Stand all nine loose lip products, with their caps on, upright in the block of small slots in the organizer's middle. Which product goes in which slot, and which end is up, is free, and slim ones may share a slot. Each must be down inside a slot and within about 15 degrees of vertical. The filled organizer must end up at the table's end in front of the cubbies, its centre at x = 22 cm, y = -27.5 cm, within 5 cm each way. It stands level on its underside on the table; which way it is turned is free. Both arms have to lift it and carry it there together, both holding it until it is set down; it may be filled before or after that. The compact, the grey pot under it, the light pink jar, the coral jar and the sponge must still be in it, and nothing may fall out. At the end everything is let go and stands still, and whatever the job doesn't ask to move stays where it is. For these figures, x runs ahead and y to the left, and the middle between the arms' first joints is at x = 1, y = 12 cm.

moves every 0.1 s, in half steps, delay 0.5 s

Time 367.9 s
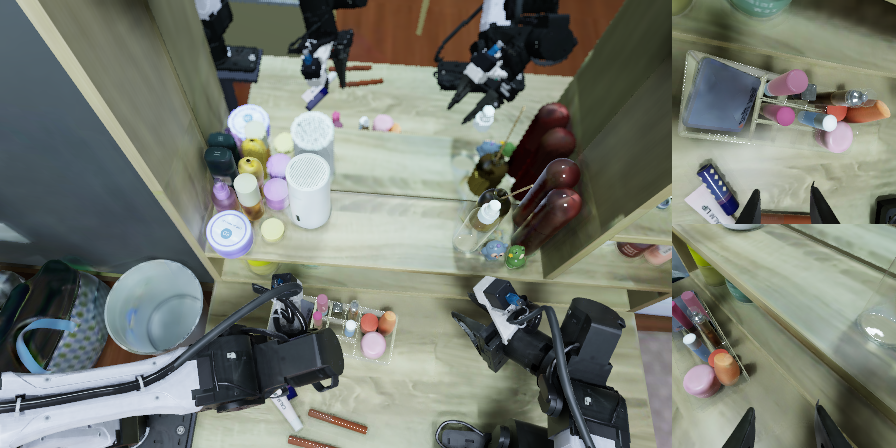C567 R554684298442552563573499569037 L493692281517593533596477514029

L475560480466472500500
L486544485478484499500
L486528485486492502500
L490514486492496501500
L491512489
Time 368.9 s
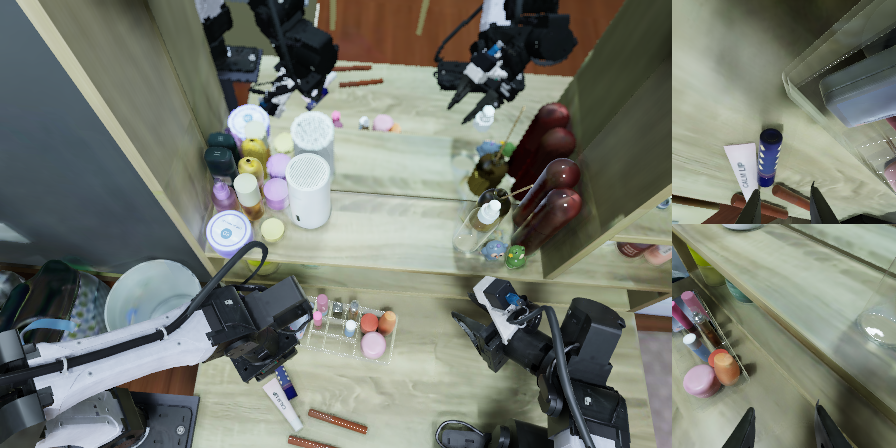C567 R554684298442552563573499569037 L482708279512599488580498560029

hold
hold
hold
L498510499499506502500
L495518497499512504500
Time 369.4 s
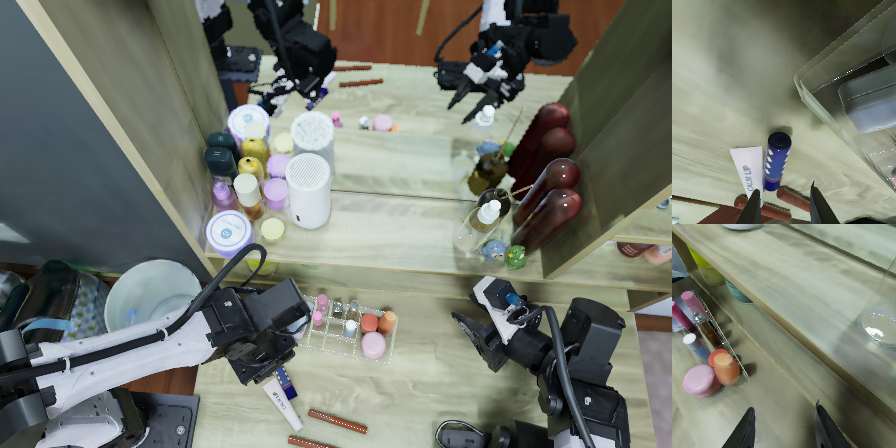C567 R554684298442552563573499569037 L481709278511598486580500560029

L493534495494510508500
L495544497493510510500
L497542498493508510500
L497536498494506508500
L498518499498506503500
L498508499
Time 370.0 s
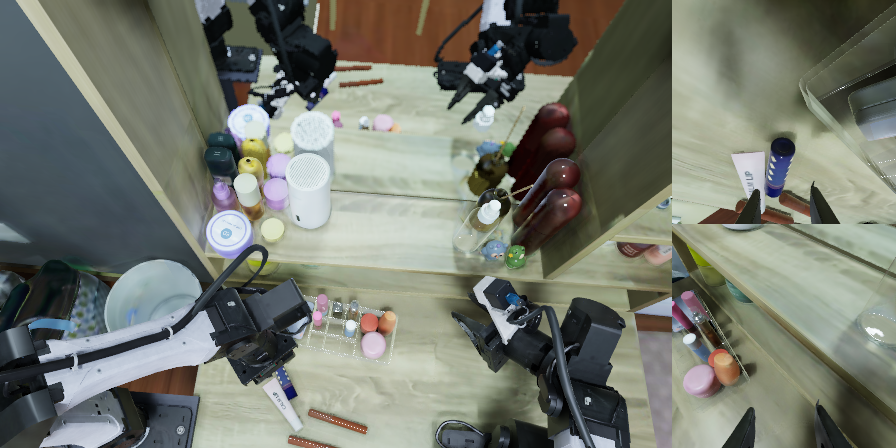C567 R554684298442552563573499569037 L480712277508598484580503559029

hold
hold
L500500500500506500480
L500500500500504500480
L500500500500504500491
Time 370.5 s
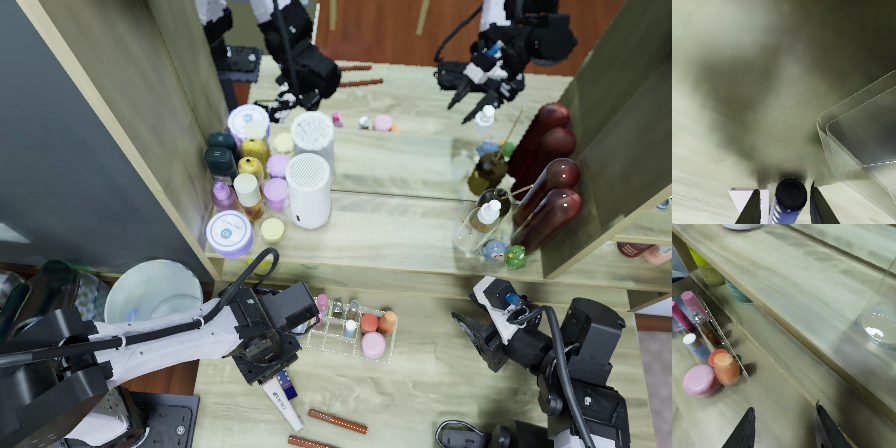C567 R554684298442552563573499569037 L480719277503598481581509558029

L500500500500502500492
L503486502502502497492
L507474505506500492492
L508458506511502488490
L511444505514504483490
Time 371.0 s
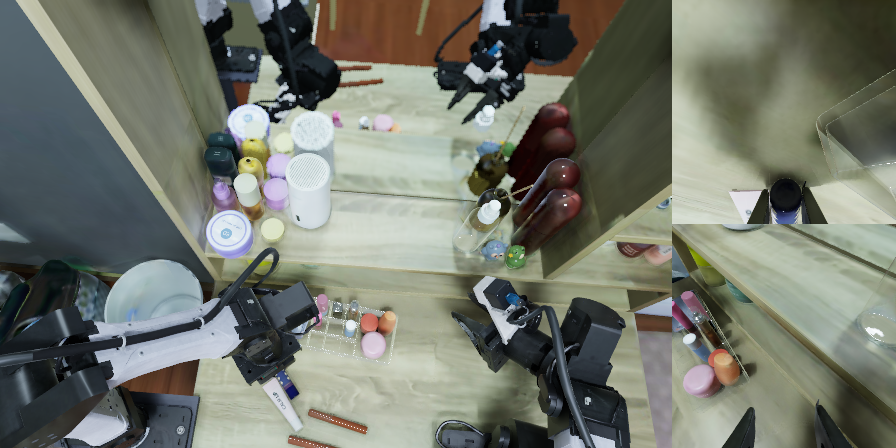C567 R554684298442552563573499569037 L480719277503598481582509557019

L520450502526520484490
L532464500536532487490
L543468494552550488490
L554464496564560486490
L558454504573562483490
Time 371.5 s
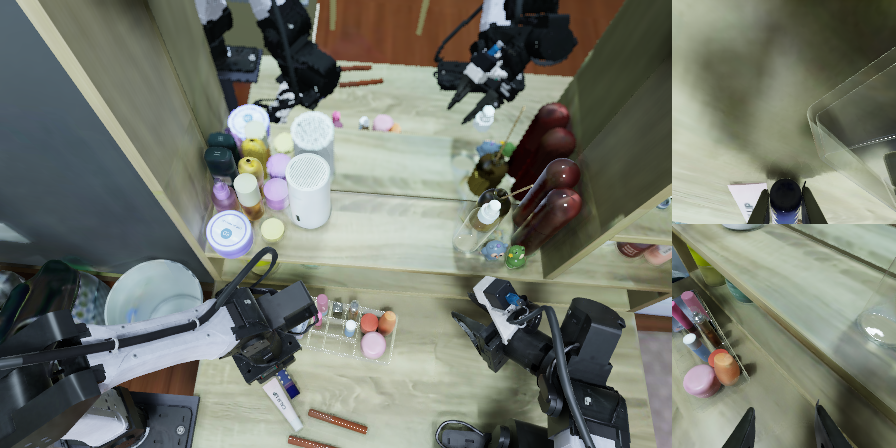C567 R554684298442552563573499569037 L481715278507598483583504556019

L558450514579558482490
L561442518583554480490
L558436519584552481490
L558428519587548481490
L556422518591546478490
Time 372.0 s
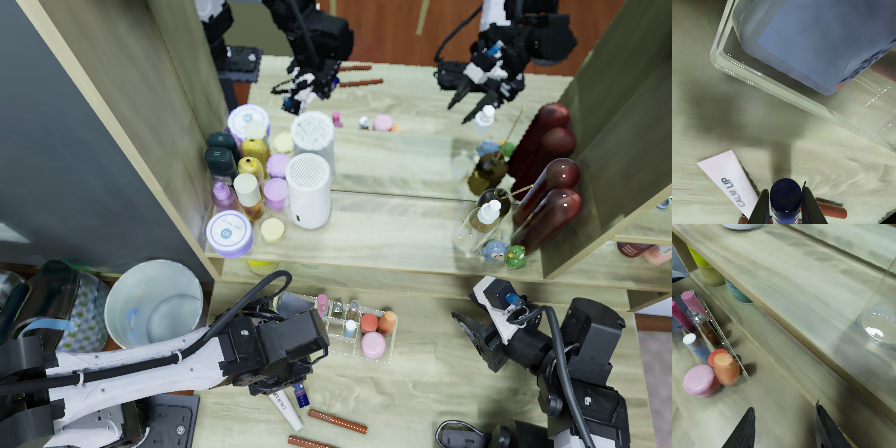C567 R554684298442552563573499569037 L491709273516599506595483526019

L551438519594542485490
L542454520597538495490
L529454525600526500490
L519454528604518502490
L499462536597506505490
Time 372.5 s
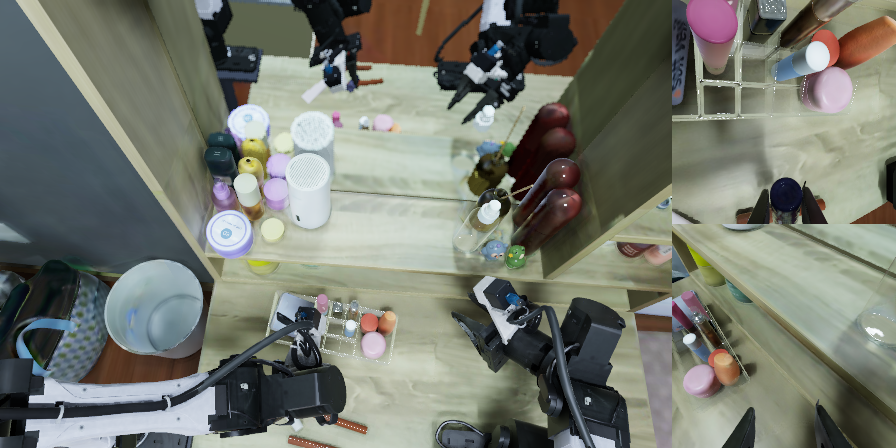C567 R554684298442552563573499569037 L506700270542581540591464477019

L483474542591496510490
L462506557573484517490
L453528567558478521490
L455544557538478519490
L462548547523480516490
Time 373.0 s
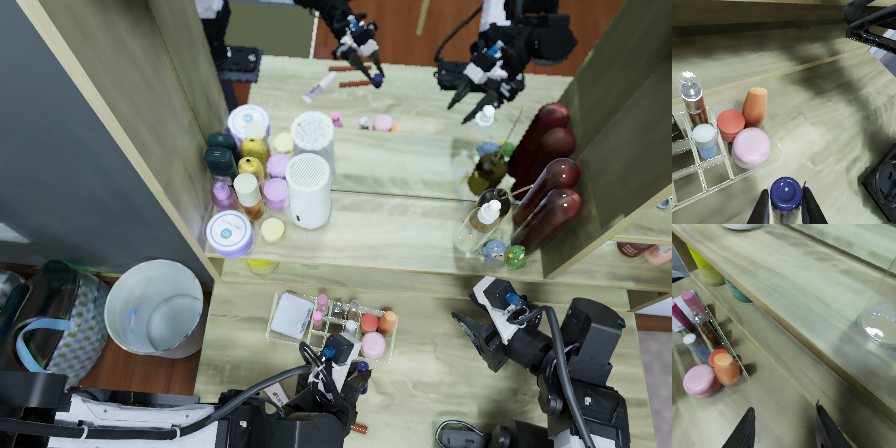C567 R554684298442552563573499569037 L516691271564541566577474441019

L474530526514486512490
L484510516508490506490
L490492510506492499490
L491490509504492498490
L491492509504494498490
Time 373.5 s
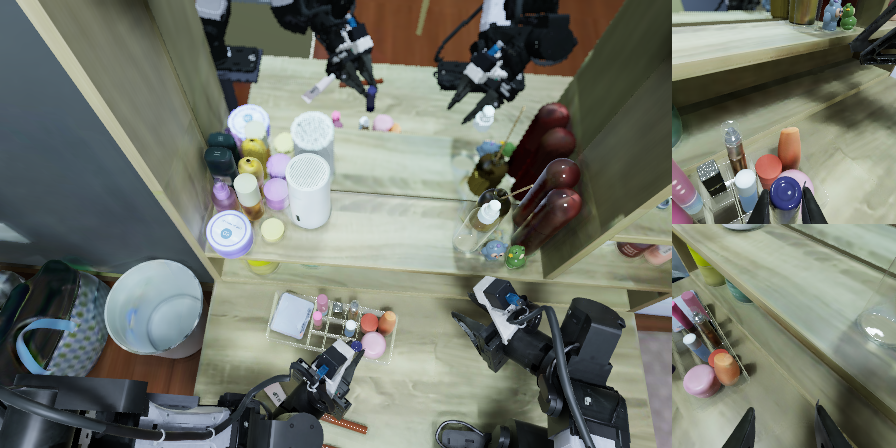C567 R554684298442552563573499569037 L512698279557520580582497442019

L491492509504494498490
L493494507503494500490
L495498504
L496498502
hold
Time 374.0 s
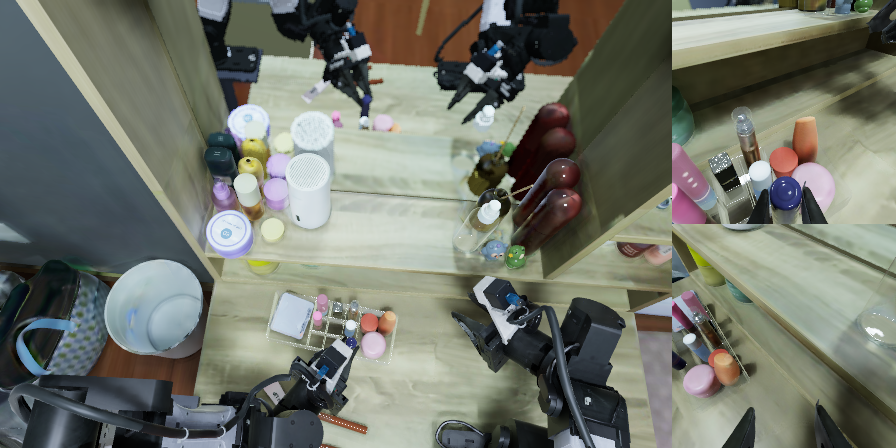C567 R554684298442552563573499569037 L511700280555519581583501443019

hold
hold
hold
hold
hold
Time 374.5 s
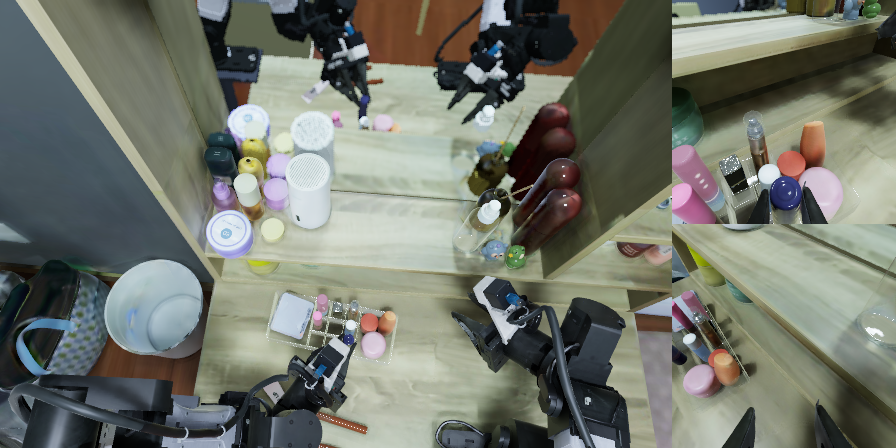C567 R554684298442552563573499569037 L510699281553518583584502446019

hold
L502500501
L502504501500498497490
L502508501
L500514503
L499522502
L497530500497498500490
L496536502
L499536502
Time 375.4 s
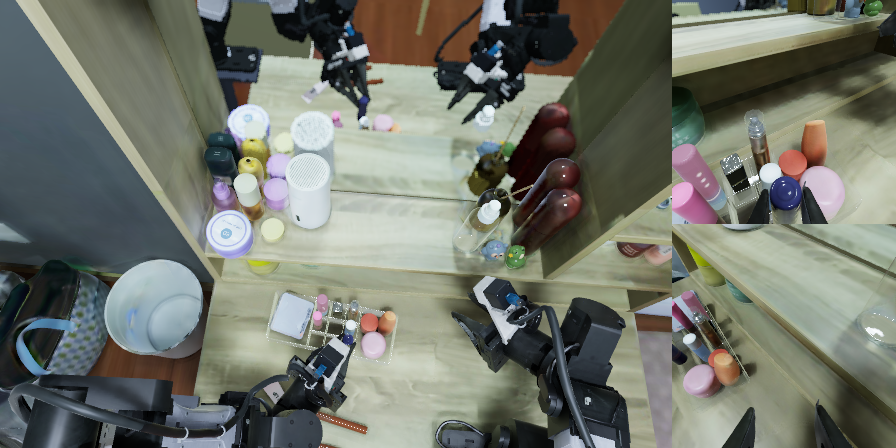C567 R554684298442552563573499569037 L510700281553518583584502446019

L499530502
L499524502
L499514502
L499508502
L499506502
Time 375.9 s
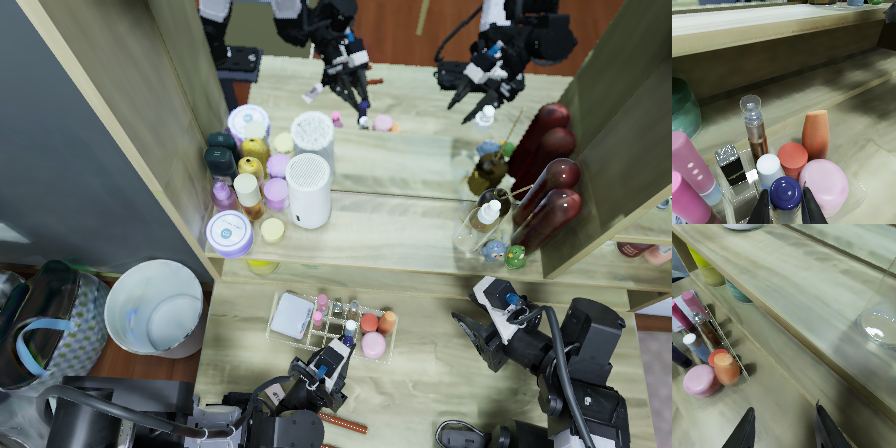C567 R554684298442552563573499569037 L510704281552518583584502446019

L499504502
L499504502
L499504502
L499504502
hold
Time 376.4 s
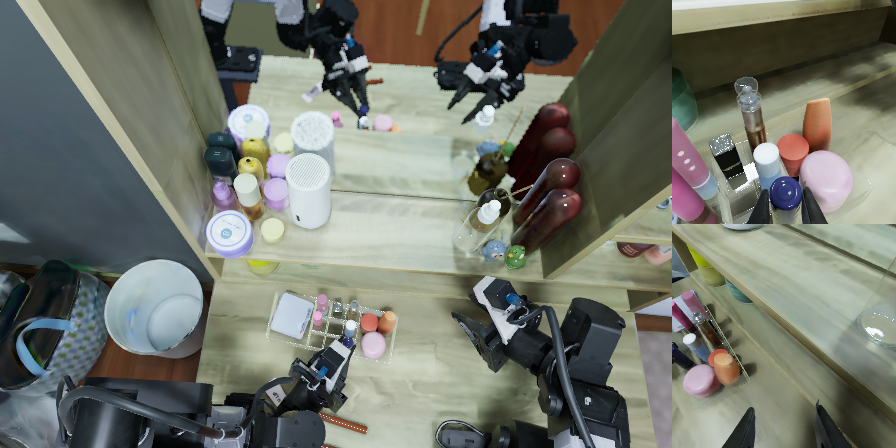C567 R554684298442552563573499569037 L510707281552519583584502446019

hold
hold
L499502502502500501515
L499502502502500501515
L503482500501500496511
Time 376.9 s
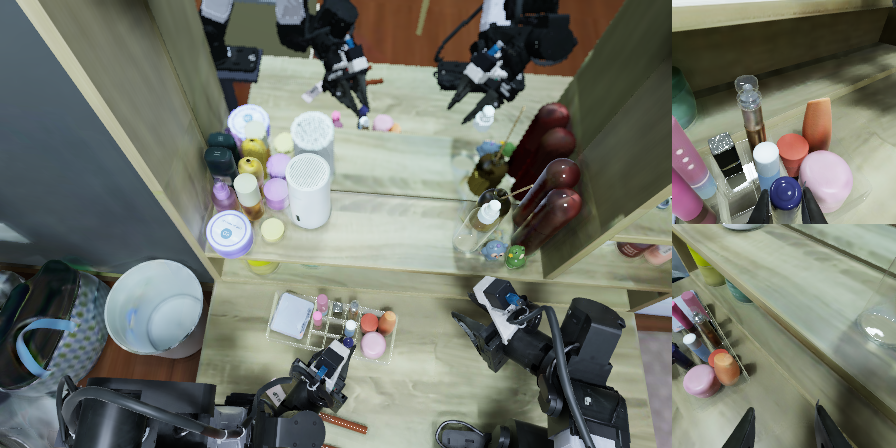C567 R554684298442552563573499569037 L510707281552519583585501447019

L506462499501500488500
L508440499505500486500
L510420500508502486500
R498502499 L507408493507504493500
R498504496497500500500 L502404484507504500500
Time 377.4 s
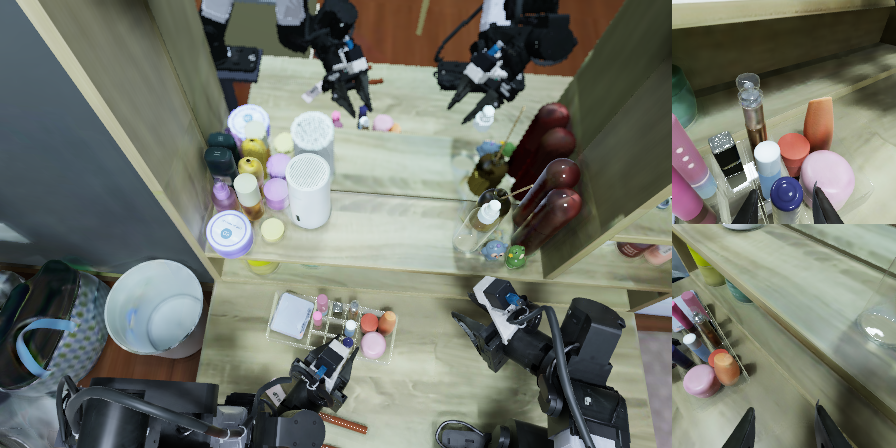C567 R554684298442552563573499569037 L510707281552519583585501447032

R480506491489494502500 L495398497505506503500
R462508485478490504500 L492390511504506505500
R426494477466478500500 L466412537497510518500
R404472474459472496500 L443432560495514528500
R393468468454470485495 L422454565488518531500
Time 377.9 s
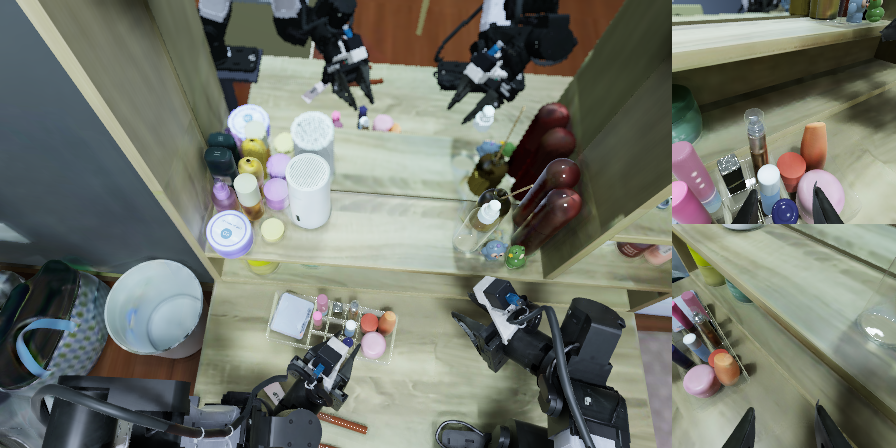C567 R554684298442552563573498569037 L510698282552517584585501447032

R394480460448476476495 L411476560483526535500
R398502447448480459493 L401500543477532533506
R399510441455482449496 L396514527472536529506
R404518442469484439495 L395520500469542520500
R407522442480482435500 L397518483466546510500
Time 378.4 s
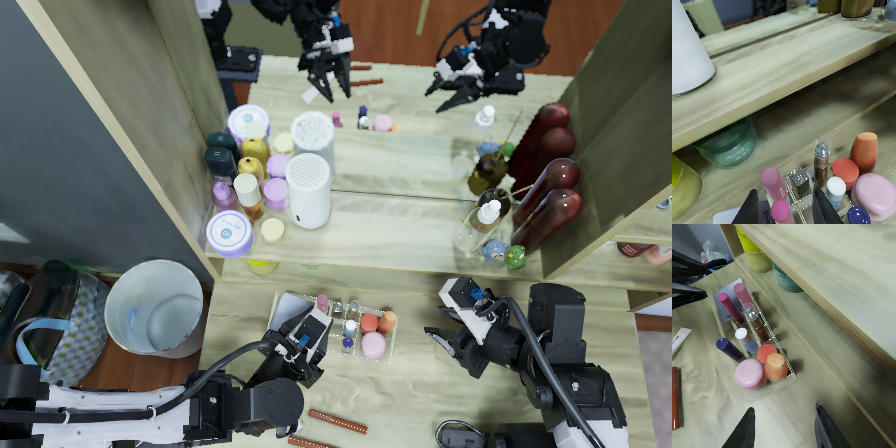C567 R536683291431564534555516582035 L495687293544530585584519450032

R405530443495480431500 L416480470479548492500
R403538444507476431500 L438440463493552475500
R409550445518474437500 L464416460509550463500
R415558447526474442500 L482402463524548456500
R433560460528478454500 L503420468528544456500
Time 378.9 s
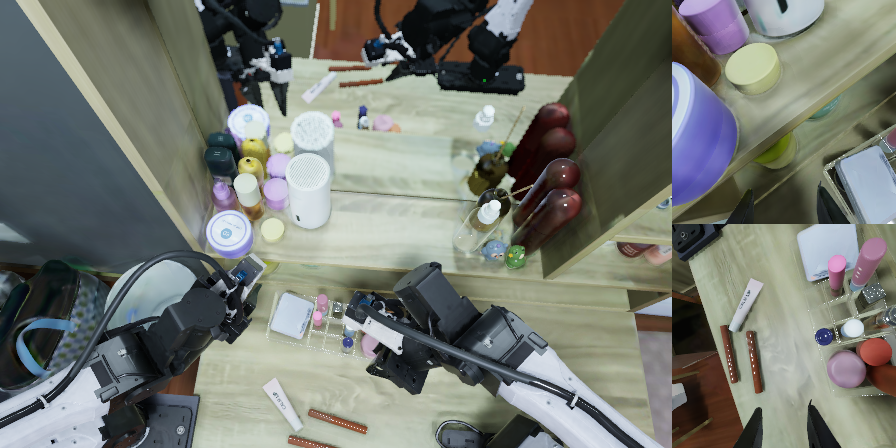C567 R512689273457590489540529587026 L462691305535557574579525444038

R445558471526482462500 L514444473530538460500
R483564507520496472500 L524476487522532469500
R510572534514508480500 L522510496512524476500
R519550535511510488500 L521510498507520483500
R520532527508506489500 L519500494505516489500
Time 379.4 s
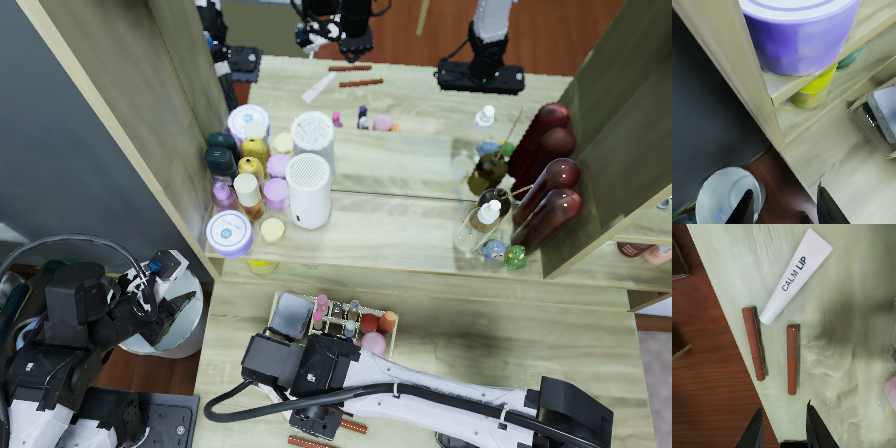C567 R493701256504599487526512596026 L441687301547557568578509438038

R511518512506502492500 L519484494510514492500
R506514509506500495500 L517484493510512492500
R506514509503500495500 L516486494509512494500
R507512507503500495500 L515486493509510494500
R505512506 L511486495508508496500
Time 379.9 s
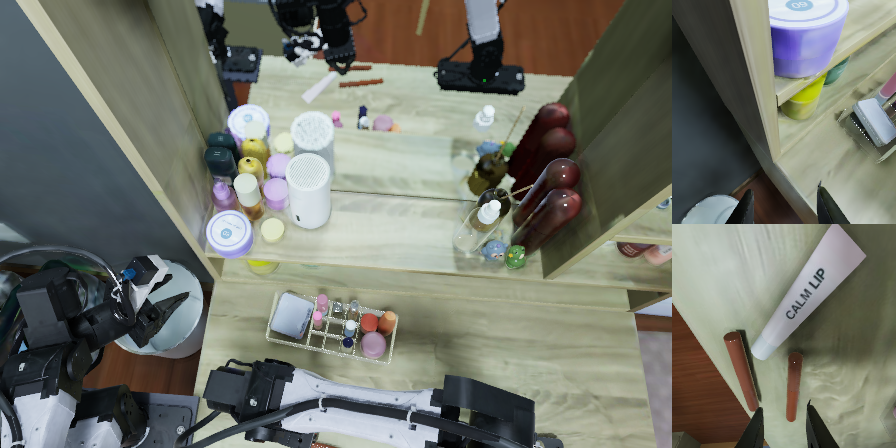C567 R493711258517598493527502596026 L441689301558548566574502433038

R504508505 L508490496505506496500
R502504504 L504494498
hold
hold
hold
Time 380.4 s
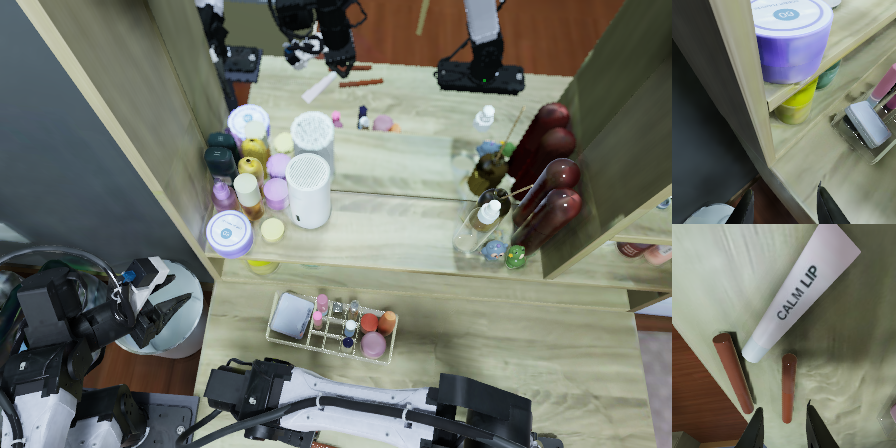C567 R493712258519598494526501596026 L442688301562545565572502430038

hold
R501512498500502497500
R501524498499502494500
R503538500496502492500
R504546498497500490500
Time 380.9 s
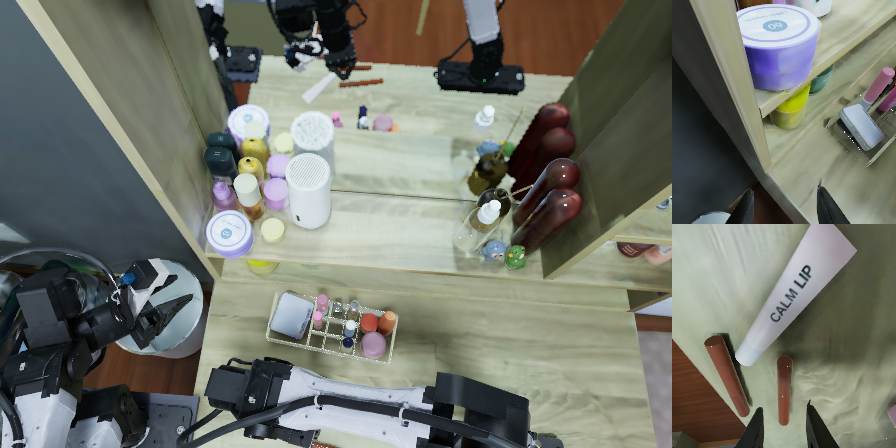C567 R493713259519598495526500596026 L443687300564543564570502429038

R501540498496500492500
R501532496496500495500
R498516496
R498504496
hold
hold
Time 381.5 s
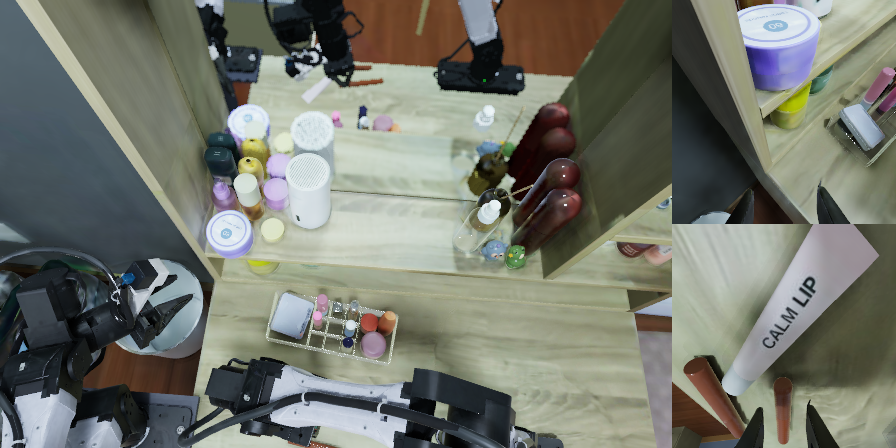C567 R494721259525597493527500596026 L443687300564543564570502429038

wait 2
R500500497497500500482
R498500499498500499482
R498500499500500500493
R497500498499500502494
R494482498501500506494
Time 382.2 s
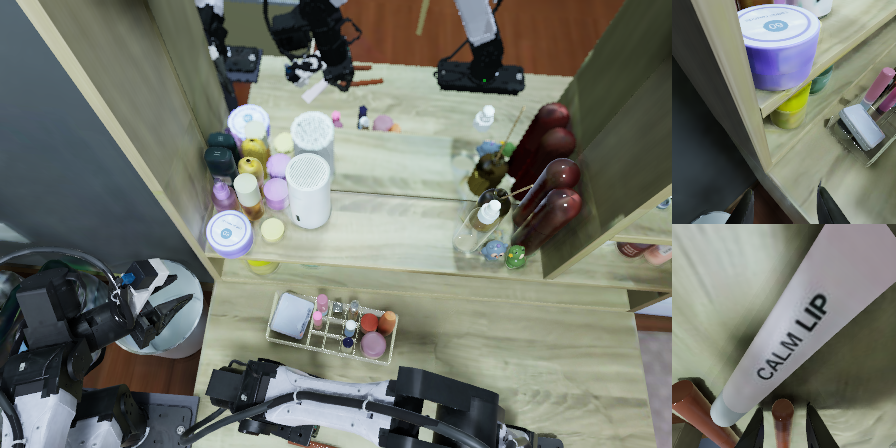C567 R494723259526596493527500596026 L443687300564543564570502429038

R493464500500500510495
R490442500504500515490
R489420502506500519490
R478408514520500534490
R464410523532500545490
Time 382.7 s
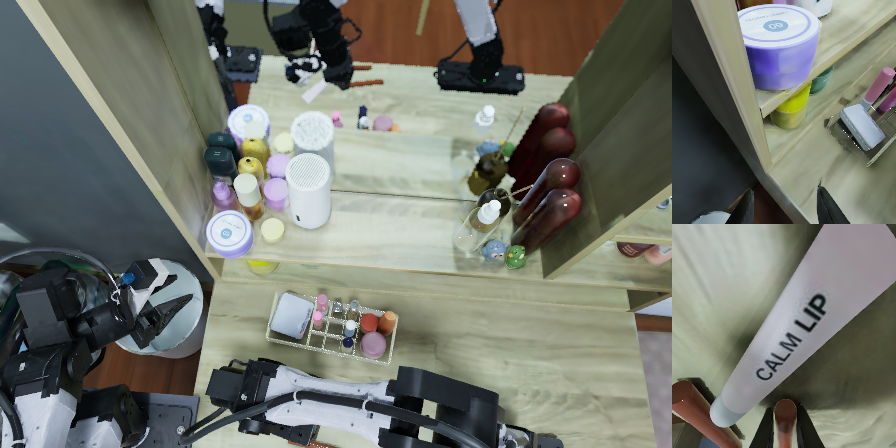C567 R494723259526596493527500596013 L443687300564543564570502429038

R461414531547504555490
R464420531555504558490
R470420533557510562490
R476418542556516564490
R496420568554530565490
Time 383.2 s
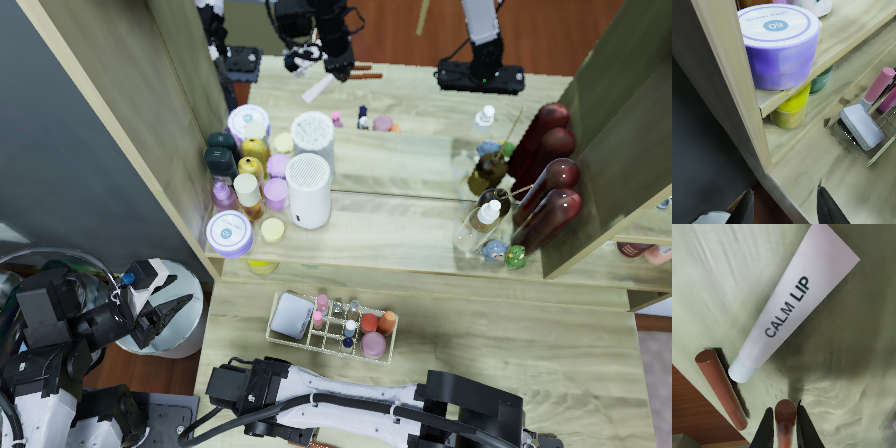C567 R490713261511599499528498596013 L443687300563543564570502429038

R512420591552540566490
R530424592547546565490
R541428588544546566490
R562434578541548563490
R577440574538548561490
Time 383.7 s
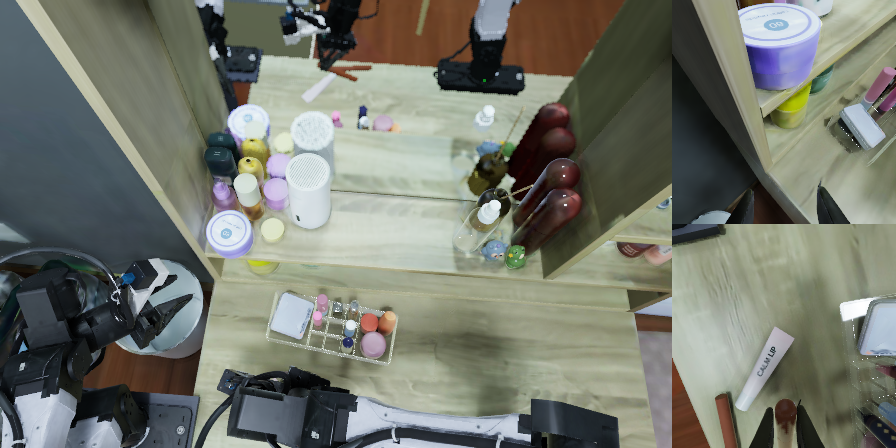C567 R481698267466589531538483591013 L442687300563543564570502429038

R594450568533548557490
R603460563528548551490
R597476549521542539490
R586486541515536530490
R561520531509526511490
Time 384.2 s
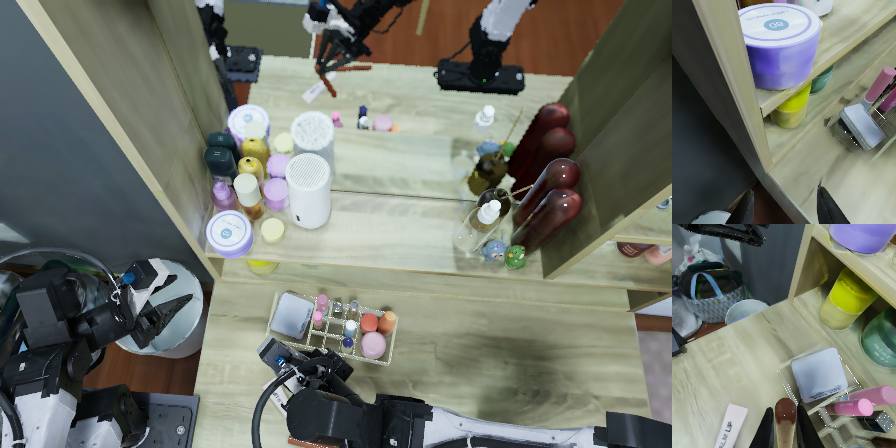C567 R486685282441551563567488573013 L442687300563543564570502429038

R542550524502520497490
R524546514501512491490
R516526509500508493490
R513496506502508501490
R510490507503506502490
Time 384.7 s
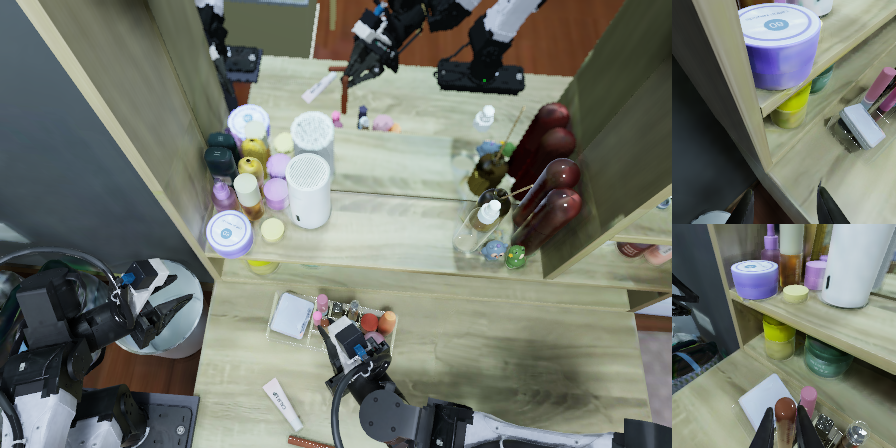C567 R502681291446524581583501555013 L442687300563543564570502429038

R508490506503506502490
R509492504503506502490
R508492503502506504490
R506494502
R503496500
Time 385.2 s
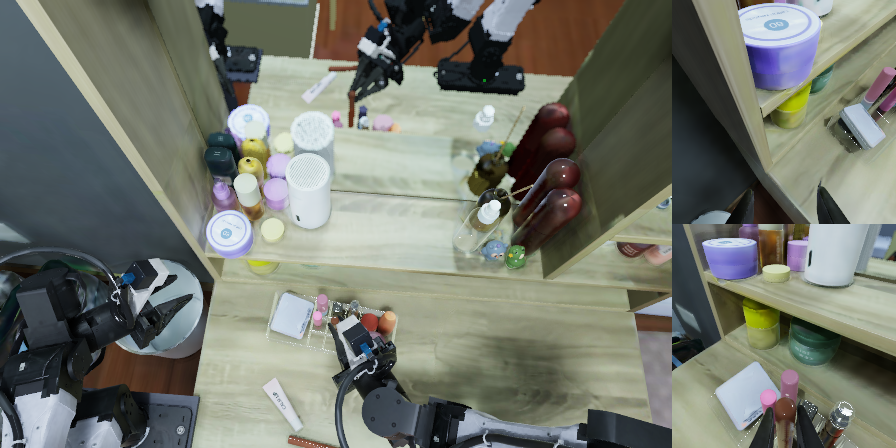C567 R504688292450527582585497553013 L442687300563543564570502429038

hold
hold
hold
hold
hold
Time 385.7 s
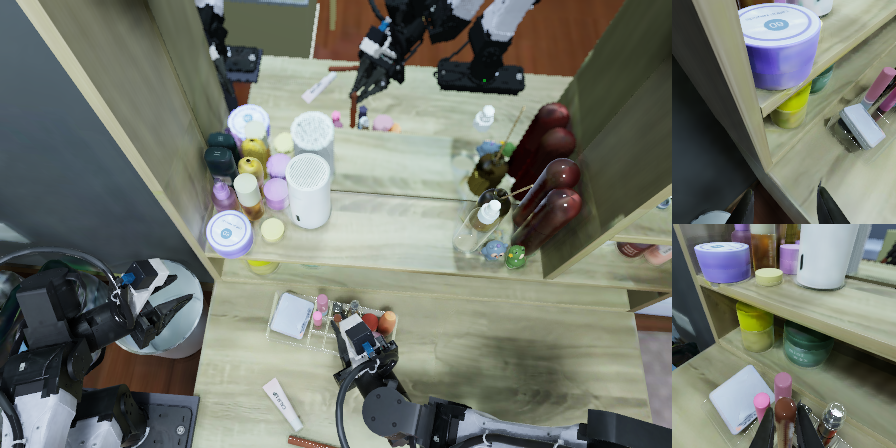C567 R505687293452526584587497550013 L442687300563543564570502429038

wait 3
R498502503
R495506507502502501490
R494508505503502500490
R494516505503502495490
R498520506500504493490
R500526503500502490490
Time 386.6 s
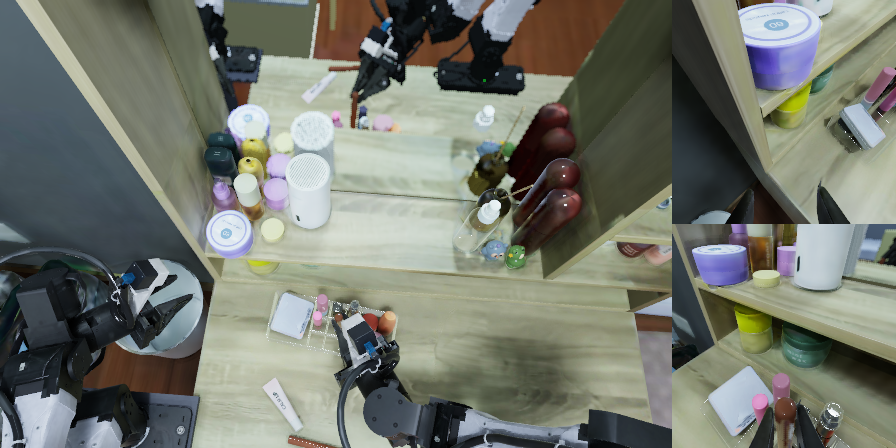C567 R506687293452525584587498549013 L442687300563543564570502429038

R500536503497504490490
R499546504495504489490
R501554506494506491490
R498552506495506494490
R501544506496504492490
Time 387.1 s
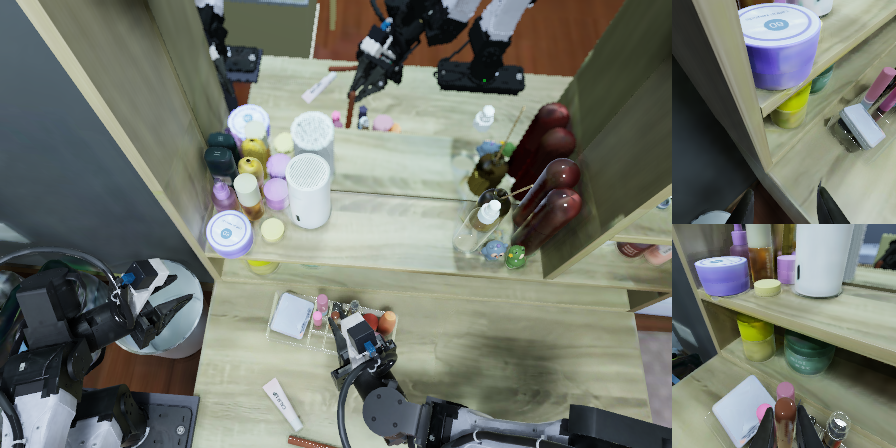C567 R505687294453522585588501548013 L442687300563543564570502429038

R502536504496504492490
R502522501
R502516501
R502512501
R500510503
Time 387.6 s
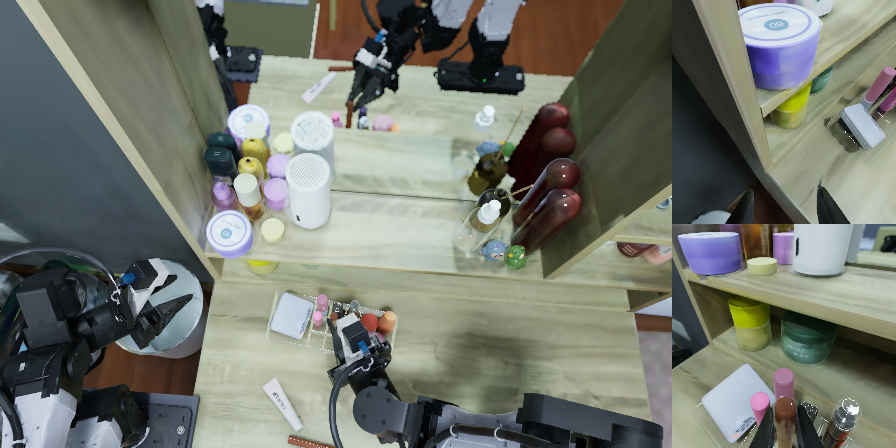C567 R504694294456525586589499546013 L442687300563543564570502429038

R500510503
R499510502
R500508500
R499506502
hold
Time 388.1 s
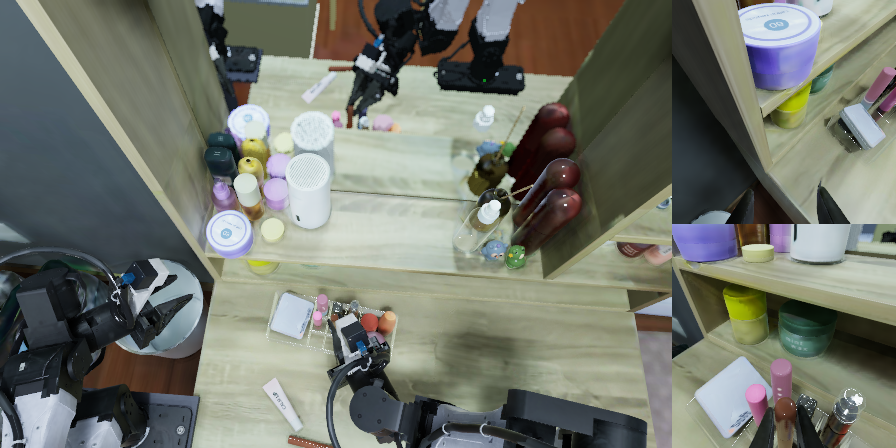C567 R504696295457526586589499545013 L442687300563543564570502429038

hold
hold
hold
R497500500500498500515
R498500499500498500515
R498500499500498500511
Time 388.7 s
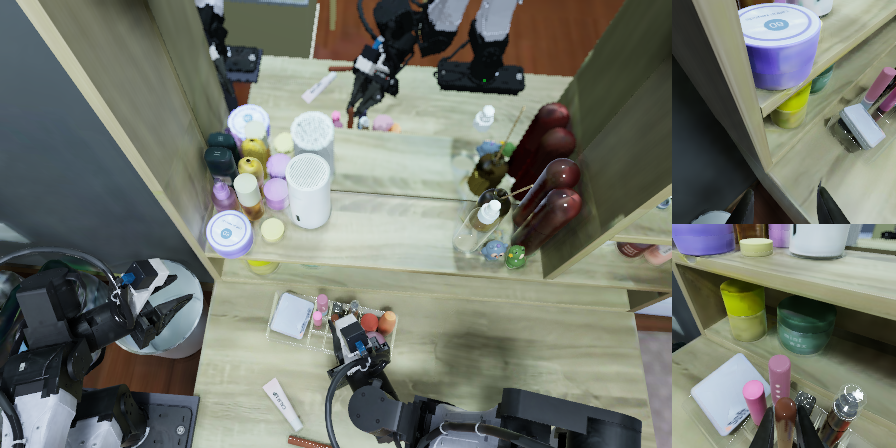C567 R504697295457527586589498545013 L442687300563543564570502429038

R498496499
R496480499503498507500
R496462499504498512500
R496442499510498514500
R496426499514496515500
R490422500511494505500
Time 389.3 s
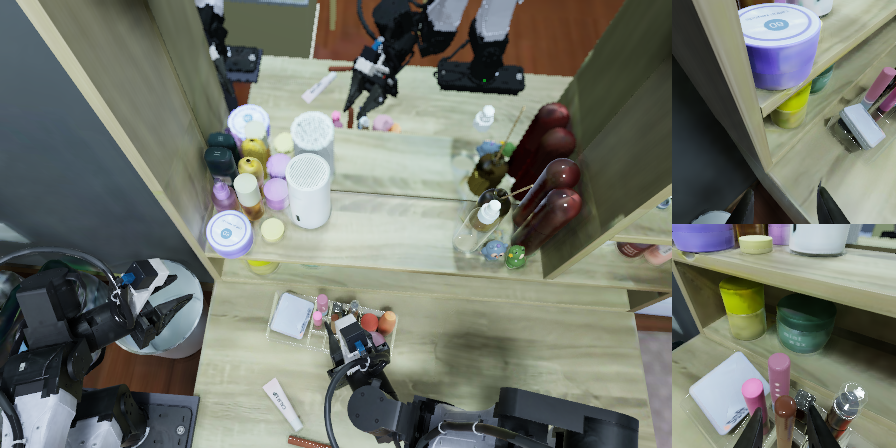C567 R504697295458527586589497545027 L442687300563543564570503429038

R484416501507494500500
R446396504500488503500
R412380507497484508500
R384436501481476492500
R374500495468470473500
R375552480452466464505
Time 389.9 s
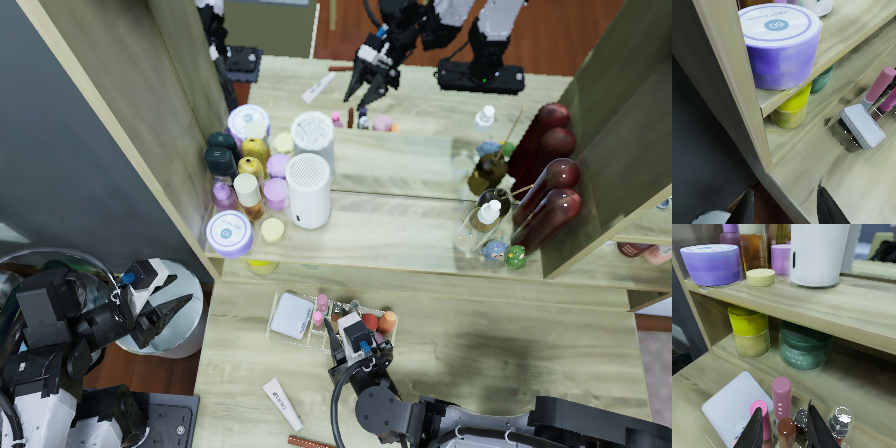C567 R504688295456523587589497546027 L442687300563543564570503429038

R379566466442466464505
R397558452435472471505
R409556441431478473500
R435554422428484471500
R450552408426488470500
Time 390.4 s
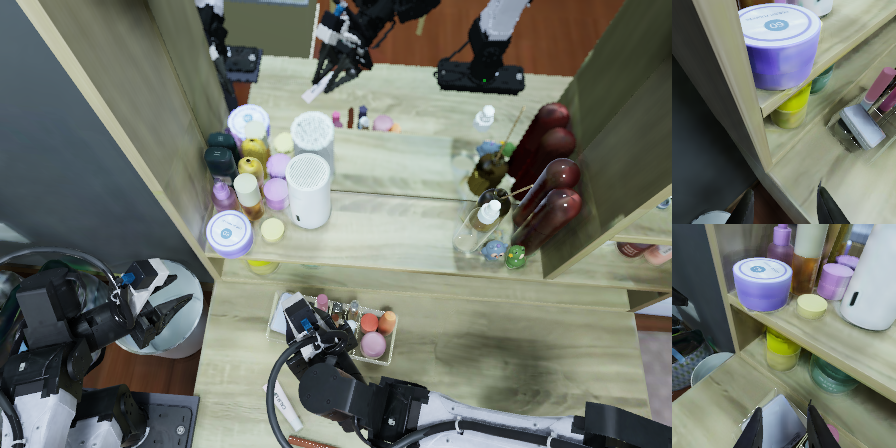C567 R483684295453547575580487559029 L442687300563543564570503429038

R471538402427498468500
R484528398427504465500
R497514407431512469500
R505506420438520471500
R507500434448520476500
